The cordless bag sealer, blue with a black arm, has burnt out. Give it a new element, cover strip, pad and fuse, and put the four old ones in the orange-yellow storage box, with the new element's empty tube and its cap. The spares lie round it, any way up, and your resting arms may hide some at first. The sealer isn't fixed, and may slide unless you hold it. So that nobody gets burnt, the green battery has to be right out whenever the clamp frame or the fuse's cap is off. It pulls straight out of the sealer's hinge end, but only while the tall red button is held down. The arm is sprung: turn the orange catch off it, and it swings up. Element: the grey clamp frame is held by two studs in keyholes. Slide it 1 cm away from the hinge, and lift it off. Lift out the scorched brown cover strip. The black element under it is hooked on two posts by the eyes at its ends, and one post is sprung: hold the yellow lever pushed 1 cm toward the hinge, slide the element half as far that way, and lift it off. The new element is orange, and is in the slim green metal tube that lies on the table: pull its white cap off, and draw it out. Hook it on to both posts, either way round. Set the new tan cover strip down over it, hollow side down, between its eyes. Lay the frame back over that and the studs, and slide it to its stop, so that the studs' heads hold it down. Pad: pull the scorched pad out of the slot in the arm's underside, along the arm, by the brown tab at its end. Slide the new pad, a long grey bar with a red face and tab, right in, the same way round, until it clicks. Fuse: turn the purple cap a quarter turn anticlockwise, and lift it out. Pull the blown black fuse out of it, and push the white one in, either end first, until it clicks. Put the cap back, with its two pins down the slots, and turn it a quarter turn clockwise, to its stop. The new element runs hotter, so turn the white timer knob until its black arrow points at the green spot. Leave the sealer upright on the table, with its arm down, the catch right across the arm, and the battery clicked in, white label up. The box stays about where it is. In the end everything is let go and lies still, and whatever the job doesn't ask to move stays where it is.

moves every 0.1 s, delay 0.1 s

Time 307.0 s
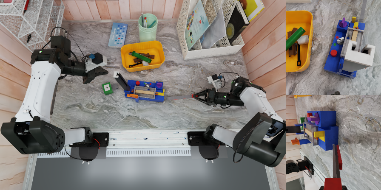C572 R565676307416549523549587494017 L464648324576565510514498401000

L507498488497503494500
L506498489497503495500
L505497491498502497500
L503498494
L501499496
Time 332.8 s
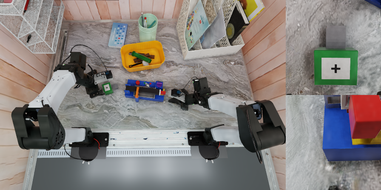C572 R537698308421561507513506599000 L447688322529595505534495406084

R486479514508497510500
R486479513508497510500
R486479513508497510500
R487480512507497510500
R488480512507497509500
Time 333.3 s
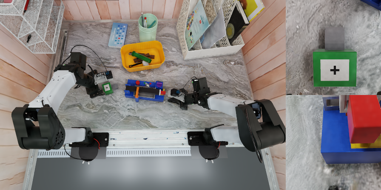C572 R536698309421560507513506599000 L448688322530595505534495406084

R489481510507497509500
R491483508506497508500
R494488504504497506500
R497493502502498503500
R499496501
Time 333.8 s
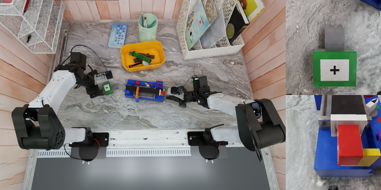C572 R533693311416553508510501599000 L448688322530595505534495406084

hold
hold
hold
hold
hold
